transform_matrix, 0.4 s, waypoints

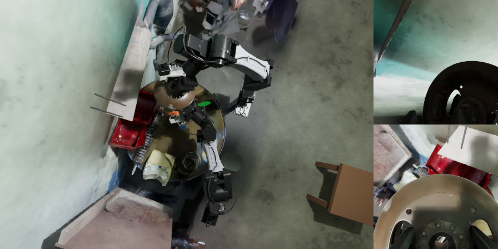R 356 -165 405, 45 60 -66, 61 -75 -27, 58. L 336 -143 307, 86 -34 37, -9 63 78, 45. Camera 253 -5 1177, 2 -5 -100, -96 -30 0
right matrix: 0.654 0.609 0.449 0.356 0.281 -0.746 0.603 -0.165 0.703 -0.268 -0.659 0.405; gripper: 0.058
left matrix: 0.499 -0.089 0.862 0.336 0.702 0.625 -0.342 -0.143 -0.509 0.775 0.374 0.307; gripper: 0.045

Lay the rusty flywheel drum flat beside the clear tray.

right matrix: 0.616 0.629 0.475 0.371 0.279 -0.738 0.615 -0.162 0.736 -0.246 -0.630 0.407; gripper: 0.017
left matrix: 0.517 -0.078 0.853 0.338 0.522 0.818 -0.241 -0.148 -0.679 0.569 0.463 0.325; gripper: 0.044
